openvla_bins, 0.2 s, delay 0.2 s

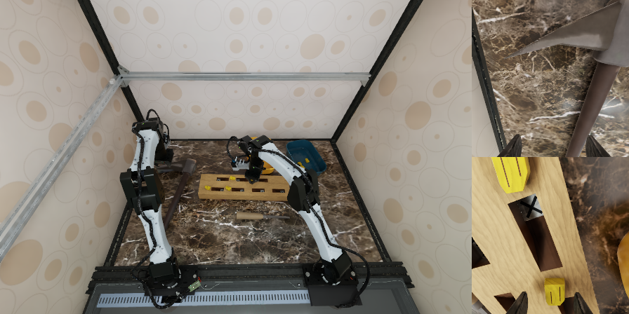R 83 108 955, -4 65 76, 34 -71 62, 41. L -340 36 914, -11 57 82, 99 9 7, 55. Camera 886, 1 -64 -77

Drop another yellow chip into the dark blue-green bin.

128 130 130 128 128 128 116 128 128 128 128 128 128 154
